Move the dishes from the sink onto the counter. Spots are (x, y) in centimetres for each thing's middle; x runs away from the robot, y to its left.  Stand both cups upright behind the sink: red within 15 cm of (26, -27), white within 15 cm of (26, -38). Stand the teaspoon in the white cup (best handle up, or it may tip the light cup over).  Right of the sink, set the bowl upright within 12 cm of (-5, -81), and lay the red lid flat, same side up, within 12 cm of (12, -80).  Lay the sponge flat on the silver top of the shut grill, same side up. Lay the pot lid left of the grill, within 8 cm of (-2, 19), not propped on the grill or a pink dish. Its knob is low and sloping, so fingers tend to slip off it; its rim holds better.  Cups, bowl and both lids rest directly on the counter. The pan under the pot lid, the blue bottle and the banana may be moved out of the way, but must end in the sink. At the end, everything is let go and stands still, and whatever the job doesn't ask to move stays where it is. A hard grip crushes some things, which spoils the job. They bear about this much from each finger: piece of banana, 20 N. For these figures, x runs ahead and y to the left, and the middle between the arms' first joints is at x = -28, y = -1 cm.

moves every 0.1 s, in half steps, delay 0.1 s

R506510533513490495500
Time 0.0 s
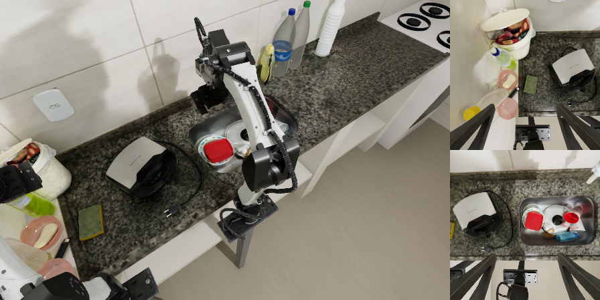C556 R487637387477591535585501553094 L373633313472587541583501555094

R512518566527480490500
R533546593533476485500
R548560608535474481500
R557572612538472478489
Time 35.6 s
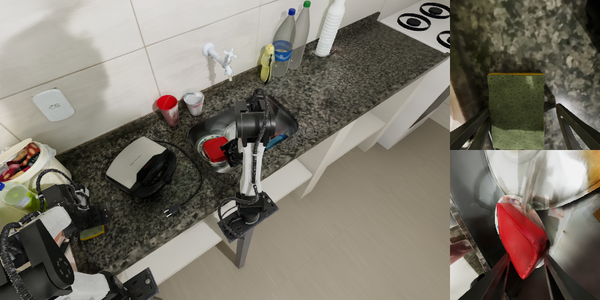C556 R497725401457577547545563437052 L381711321487595529593502536094

R500500500500500500460 L498504501502496499462
R500500500500500500460 L499504498500496500462
R499500498501500502466 L498504496499496498482
R501504493498500501468 L500504496499496498493
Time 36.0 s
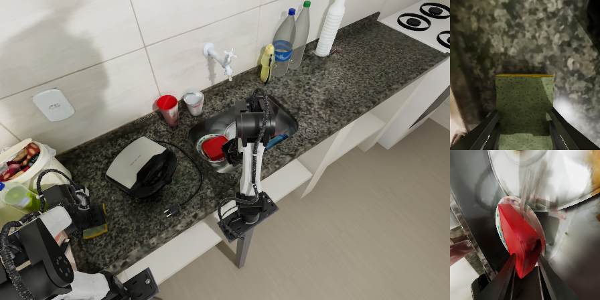C556 R497725402457576548545564438032 L381711322487594530593502536064

R501504493498500501469 L500504496499496498493
R500506491496500500469 L500504496499496498493
R500506491 L500504496
R500506491 L500504496
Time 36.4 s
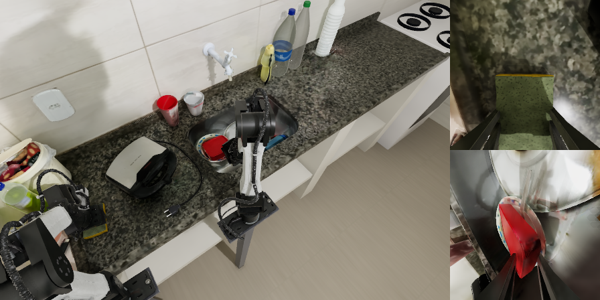C556 R497724402457576548545565438032 L381711322487594530593501537064

R496484493505498509490 L507488487494500497490
R491464496512496519490 L514474479490500494490
R491450491515494524490 L516456475489500492504
R493438490517494527490 L516436475489500492490
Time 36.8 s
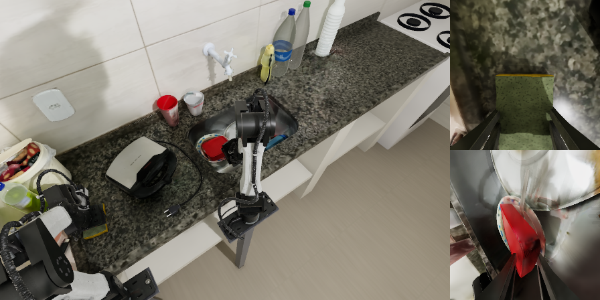C556 R496724401455575548544566439031 L382711321487595529593501538064

R501418502518496526471 L505404493496500497493
R509406509520498525471 L494380510505500504493
R514398509516498521472 L491384516508500507493
R514400504510498519490 L494402510507500505490
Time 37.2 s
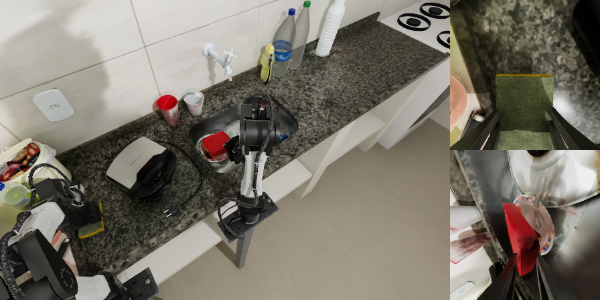C556 R498714402449566555536574444029 L382701320488596527592501538064

R507396505509496513490 L500434500
R504388516514494509490 L504450498
R500398518514494506490 L502458499
R500414513512494505490 L499458503506502503490
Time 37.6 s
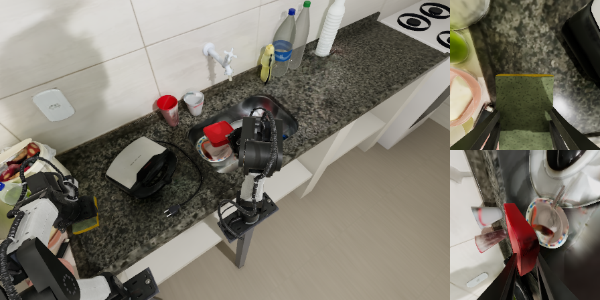C556 R500700404446560559532579448029 L381695321488596526592501539064

R498442505508494502490 L497460506507502505490
R500454504506494503490 L498460508507502505490
R500460504508494502490 L498460508507502505490
R499462507510494502490 L498460508507502505490
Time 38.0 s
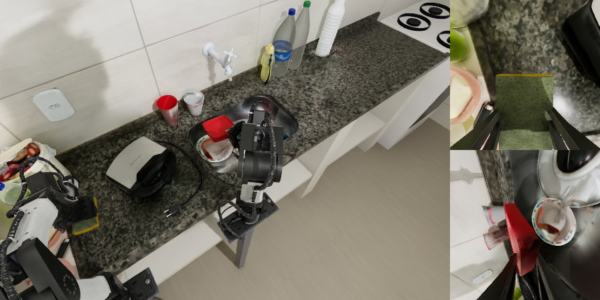C556 R501695404446560559531579447029 L382694320488596526592501539064

R500462509514494501490 L498466508507502505490
R499460512514494501490 L498480505
R499458512516496501490 L502494499
R500458513516496501490
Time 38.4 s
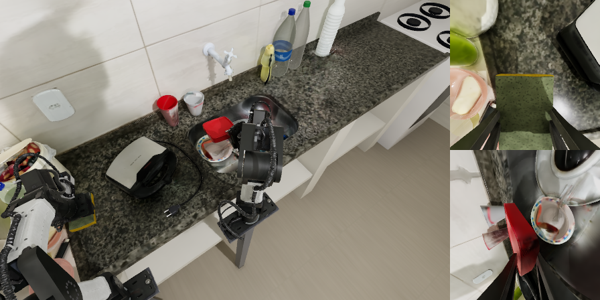C556 R501695404446561558531579447029 L381690321486595529592502539064

R499464512514496501490
R500478509509496500490
R499492503
hold
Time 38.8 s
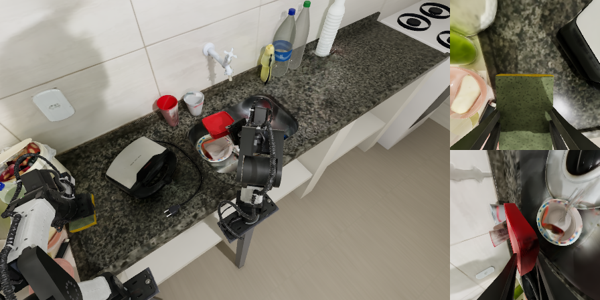C556 R501690405444557560532582452029 L381690321487595528592502539064

hold
hold
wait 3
R530504527497518499490 L513490525503516496490
R558506553494534497490 L527480547505530493490
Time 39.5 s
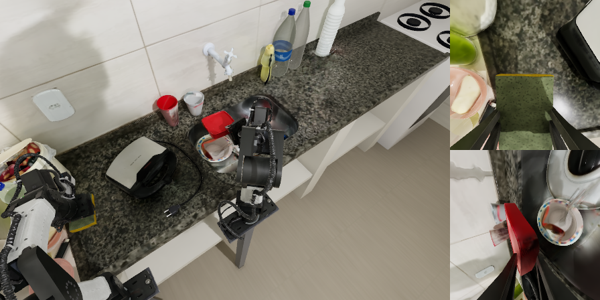C556 R501690405444557561532582453029 L381689321486595529593502538064

R594510588491554496490 L539468581507548492490
R617518610487566493490 L552472602505558488490
R632520620490572494490 L563486614499566489490
R640518623493574495490 L571494616495568491490
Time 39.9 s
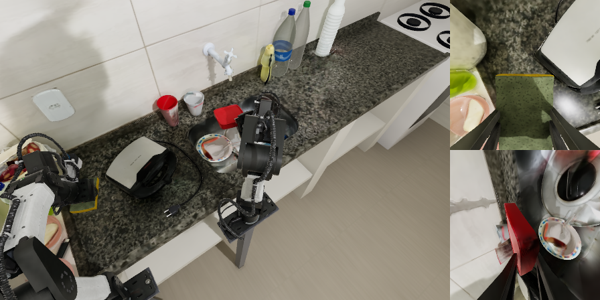C556 R512690417458560568523579444029 L385681336492593537599503516064

R644516623497576495490 L581508615493568490490
R645516620499578494490 L586520611489568492490
R645516620504578495490 L588526607489564492490
R648516617507578496490 L587528605489560492490
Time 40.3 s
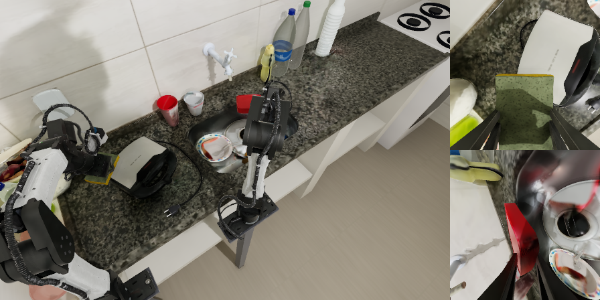C556 R531691436482563576506578437029 L395678358504593537598504480064

R651516615512578496490 L576530589492548493490
R653516614516576496490 L565530576494540492490
R647518610520572494490 L548538547494528492490
R641522609524568494490 L533544532495518491490
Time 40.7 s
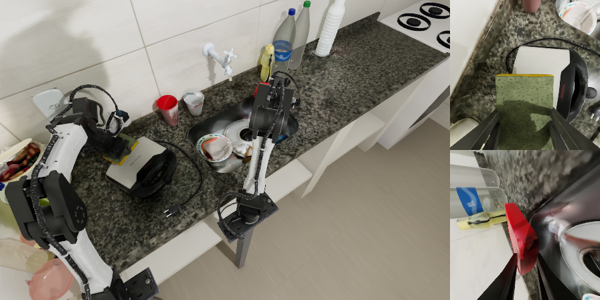C556 R551692455507559580488580442029 L406678376511592537590507456064

R619524593524560494490 L521562509491510491490
R603522579525552496490 L515574503491506491490
R578526554520540496490 L513578500490504489490
R561528538519532497490 L514582497490504489490
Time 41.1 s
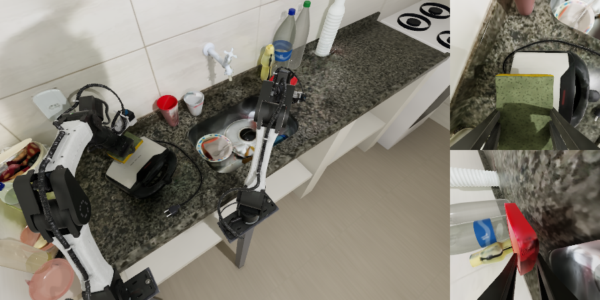C556 R566695471526551582478586454029 L408681378513593535587506452064

R544552515512526498490 L514574497490504489490
R534574505506520499490 L512564498493502490490
R526578498502518499490 L513552500495502491490
R522572495502516499490 L513548500495502491490
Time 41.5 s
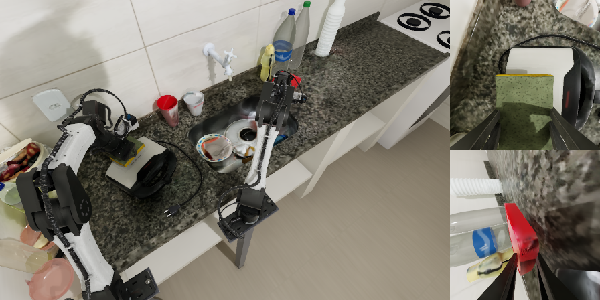C556 R569700475531548582476588458029 L408685377513593533587505451064

R522548495504516498490 L513544502495502491490
R523532497505516497490 L513540502495502491490
R523526497505516497490 L512542501495502491490
R520528496504516498490 L511538499494502492490
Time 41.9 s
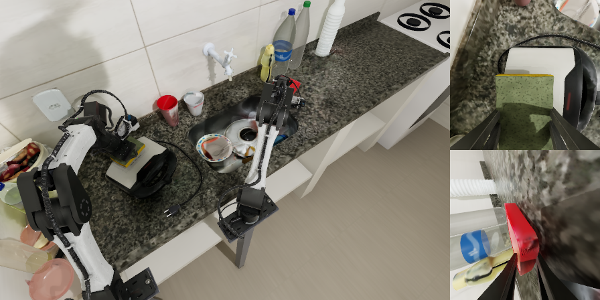C556 R570705475531549582476587457029 L408687378514593534587505451064

R520530494504516498490 L508528498494502494490
R520528494504514498490 L504512500
R520528494504514498490
R520530494502514499490
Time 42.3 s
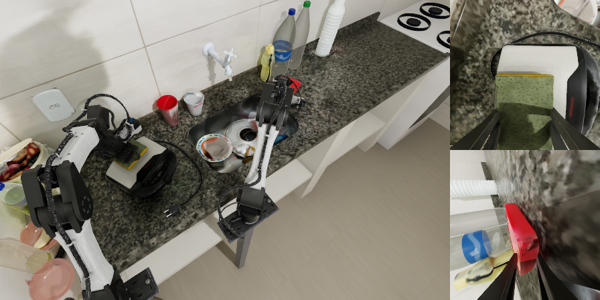C556 R570705475532548582476588458029 L410691378517593531587501450064

R517528493502512499490
R512518493500510500490
R507516492498506501490
R503514494
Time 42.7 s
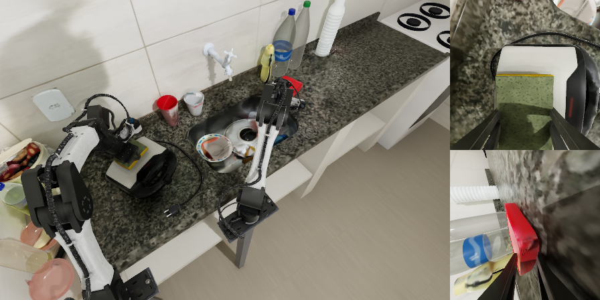C556 R572706475536545581475589462029 L410691378517593532587501450064

R499512494
R499512494
R497512495
R497512495
R497512495
R497512495
R497512495
R497512495
R497512495
R497512495
R497512495496500500514 L499502498500498500531
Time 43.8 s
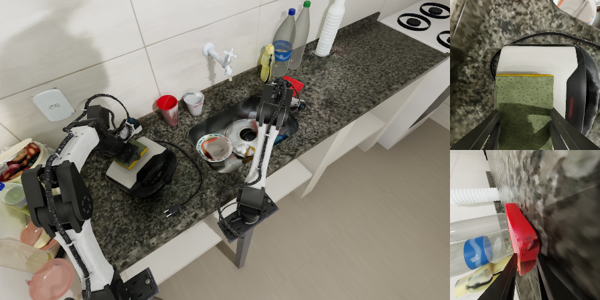C556 R573707475537545581474589463029 L410691378517593531587501450064

R497512495496500500513 L499500498500498500531
R497512495496500500512 L499500498500498500519
R497514495494500501500
R497514495494500501500
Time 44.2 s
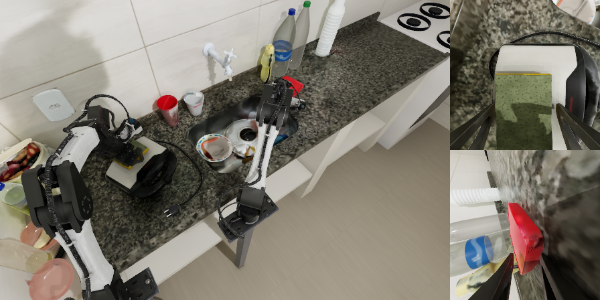C556 R573706475538544581474589463040 L410691377518593531586500450093

R497514495494500501500
R497514495494500501500
R497512495494500501500
R499502498496500502505 L495480487496500500500
R502488504500500500505 L494460472493500499500
R493490486496498502500 L488436468493498499500
R484494470492498502500 L483412468497494499500
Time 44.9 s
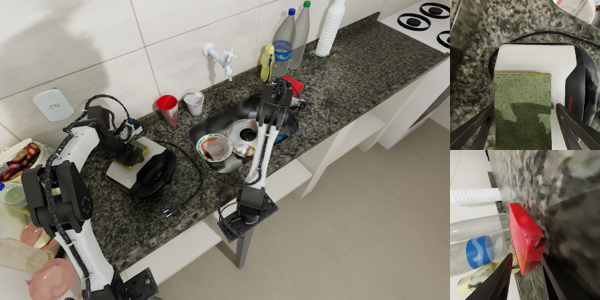C556 R573706475538544582475590464044 L410691377518594530587500450094

R465508446482494505500 L474398450497484499500
R451518433472490508500 L463390438499476498500
R432514432461480512500 L448380419499462498500
R419510432453472514500 L436380400497454499500
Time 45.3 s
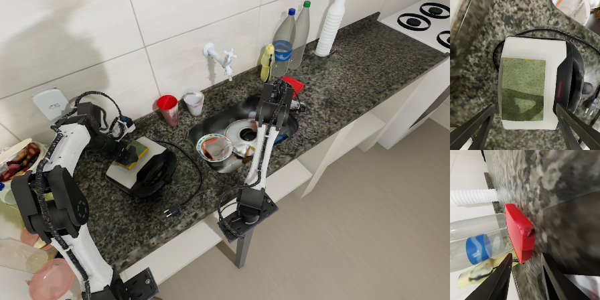C556 R570706467537549579473587458044 L406682371517594529590497456094

R400512431449464518500 L430386385495446498500
R383514428446460522500 L432394375495442498500
R373520427445456525495 L434400372497440499500
R376488441456454523495 L437402368498438501500
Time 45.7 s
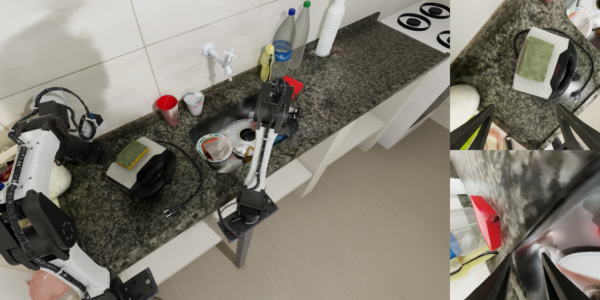C556 R560715453523575561472566430044 L395666357509594534598497481094

R383458453467454522494 L440402369503438501500
R387446458471454522500 L440404369504436503500
R385446459472454524495 L443408367507434505500
R385444461471454527500 L446410368508434507500
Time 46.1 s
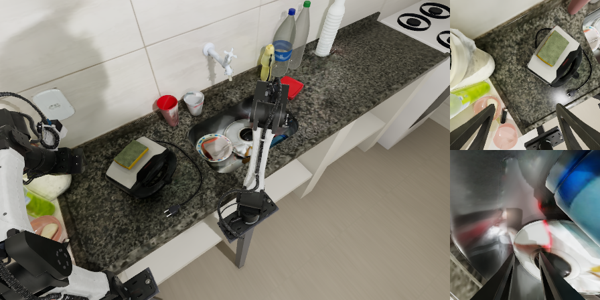C556 R544723438503593535480535409037 L384651338497592538599497514094

R382444461472454528495 L452412376512438510500
R381448459471454531500 L456416383513442511500
R384464460471458531500 L468428410513456511500
R388478464473462530500 L478438433510466511500
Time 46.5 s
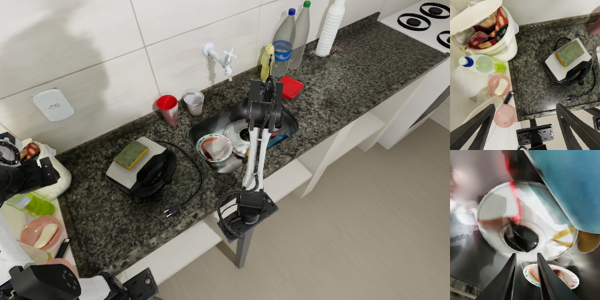C556 R528723427486598511496511401032 L375641321481590540590499544094

R409488478479470525500 L490450455507480510500
R428492488486478521500 L495460469506486508500
R449482507497486515500 L499464476505490509500
R464474521505490513500 L500464479505492509500
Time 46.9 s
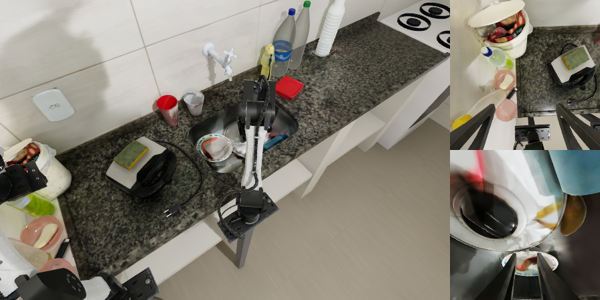C556 R517726419477597491509493401032 L372638316477589539585499553094

R470470529510492511500 L501464481505494509500
R475470534512494510500 L502464483506496508500
R475472534514496509500 L502466483506496508500
R476472535514496509500 L502466483505496509500
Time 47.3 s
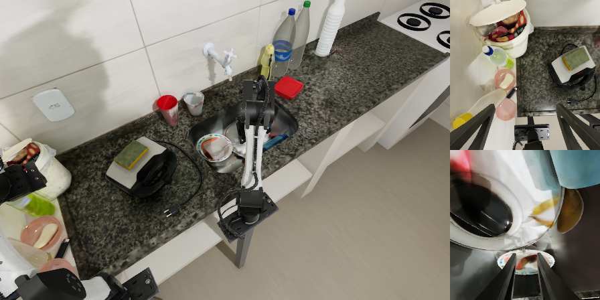C556 R516726418476596488511491401032 L372637315476589539584499554094

R476472535514496509500 L503470485505496509500
R478474532514496509500 L503482489503498505500
R486480521510498506500 L502496495
R495486512506500503500
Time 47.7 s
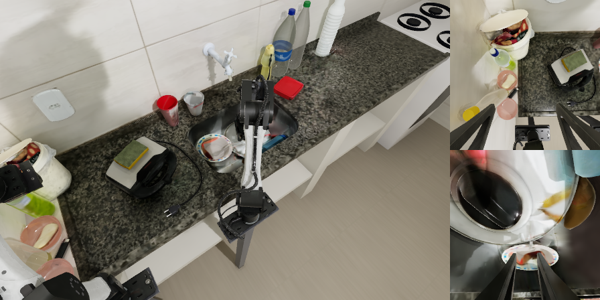C556 R513724421473596491513494401032 L373633313473587541584500555094

R499488512 L496504502
R501488511 L496502502
R501490511 L496502502
R503490510 L497502504
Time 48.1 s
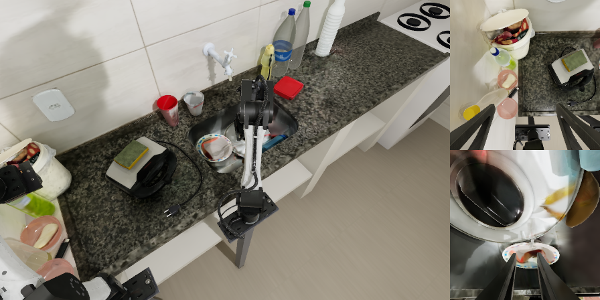C556 R512723421472596492513495401032 L373633313472587541583501555094

R503490510 L497502504
R503490510 L497502504
R502492508 L497504504
R503494505 L497504504
R502498504
hold
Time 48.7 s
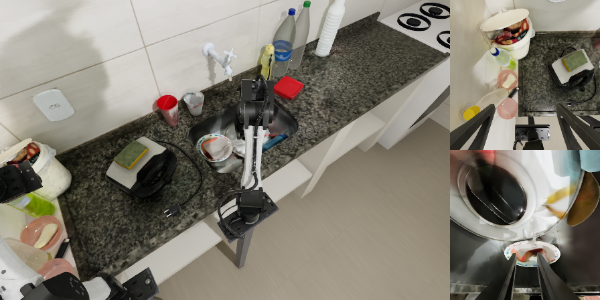C556 R513722422472596493513497401032 L373633313473587541583500555094

hold
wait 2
R503508489
R504512478502500499500
R501524477
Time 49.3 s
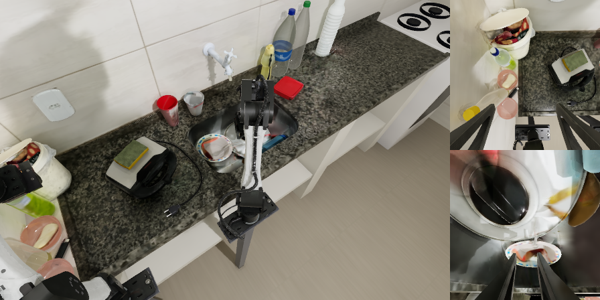C556 R513722423472596495513498401032 L373633313473587541583500555094

R499534476500502500500
R494546485
R491554482
R488558477493500499500
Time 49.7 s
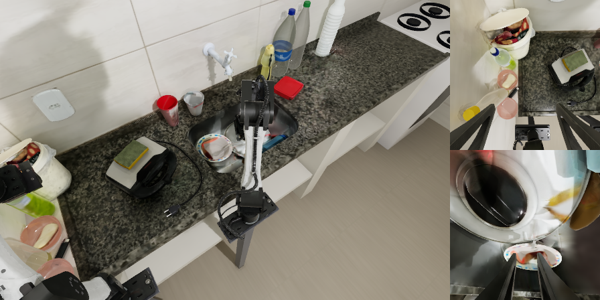C556 R513724422472596498513502401032 L373633313473587541583500555094

R484566470488500499500
R487562466487500500500
R491560462484502499500
R496552462482504500495
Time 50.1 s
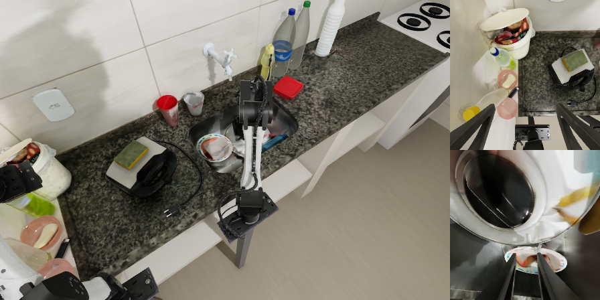C556 R511727423472596500515504401032 L373633313473587541583500555094

R495546464484504499495
R495546464484504499500
R496546463484504499500
R497540465484502499495
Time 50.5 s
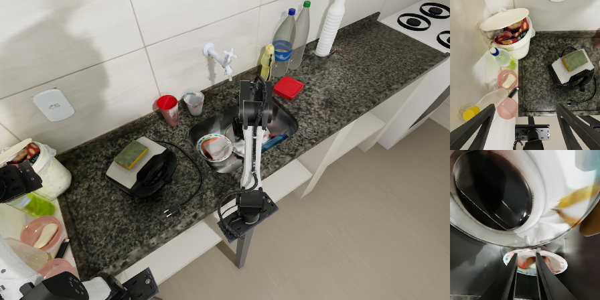C556 R511729422472596499514503401027 L373633313473587541583500555094

R499524478491502500495
R500508491496500500492
R501502497499500498492
R500500500500500500492
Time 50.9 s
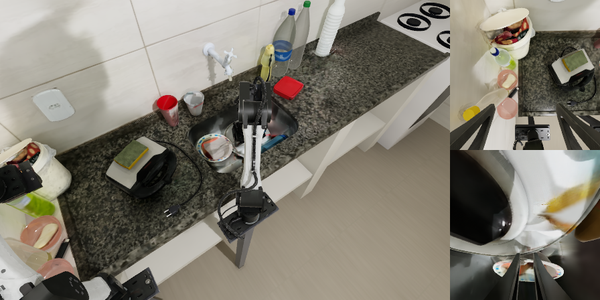C556 R510733418472596494513497401019 L373633313473587541583500555094

R500500500500500500493
R501498502500500500494
R502500499500500500495
R501500502500500500495
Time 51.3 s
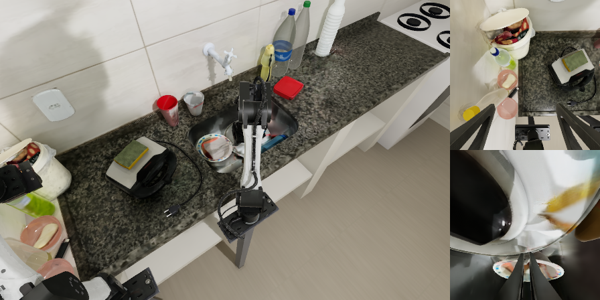C556 R510733418472596494513497401007 L373633313473587541583500555094

R500500500500500500495
R501500502
R501500502
R500500500
R501480493497500499506
R501460488493500499500
R501440484491500500500
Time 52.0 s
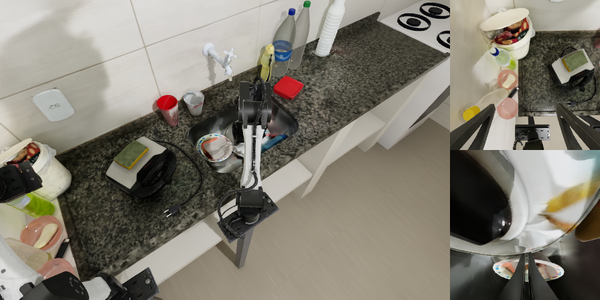C556 R510733418472596493513497401005 L373633313473587541583500555094

R499420485494500501500
R500390496498500501500
R500366504
R501350515506500499500
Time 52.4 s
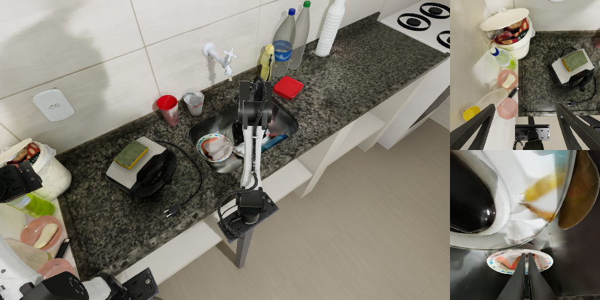C556 R510727414472595487513491401005 L373633313473587541583500555094

R502346517509500500500
R501370511506500499500
R502394504506500499500
R500424496
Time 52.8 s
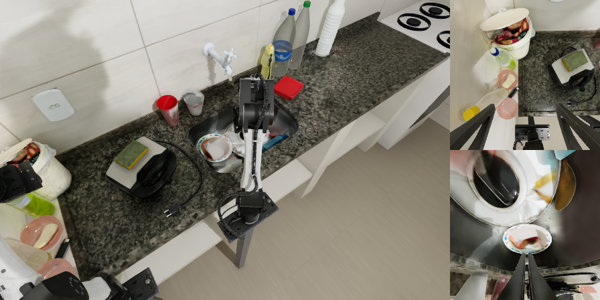C556 R510709419472596492513496401005 L373633313473587541583500555094

R500440496
R499448498
R500452504507500501500
R499456503507500501500
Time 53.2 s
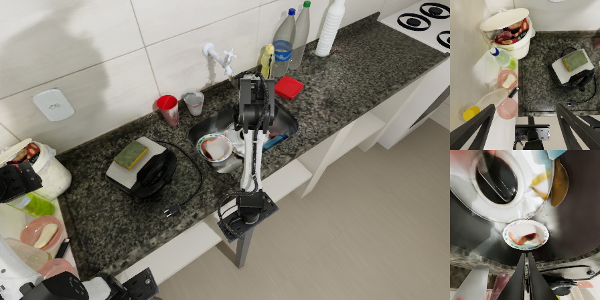C556 R510706418472595491513494401005 L373633313473587541583500555094

R500456504507500501500
R500456504509500500500
R500456504508500498500
R501462506508500498500
R500474504
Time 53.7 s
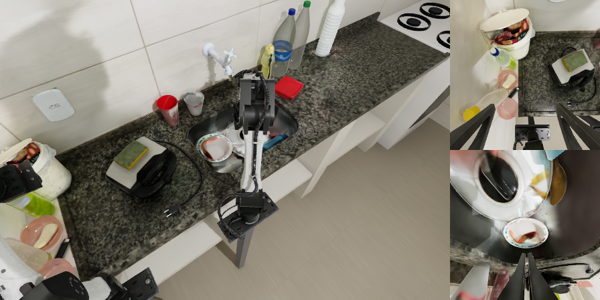C556 R510703418472596492513496401005 L373633313473587541583500555094

R500492500
hold
R500504500
R500504500
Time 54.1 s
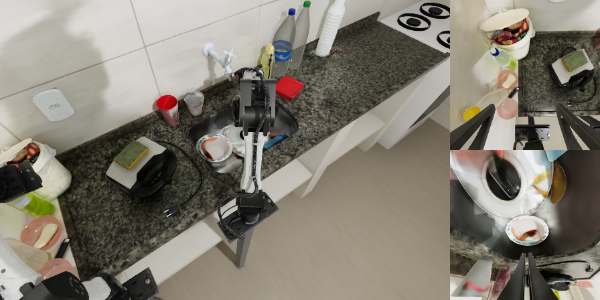C556 R510700418472596494513498401005 L373633313473587541583500555094

R500504500
R500504500
R500504500
R500504500
R500504500
R501504502
R500504500
R491492505516482505500
R484480508532464508500
R473460501548448509500
R464440496559438509500
R447428499567432507500
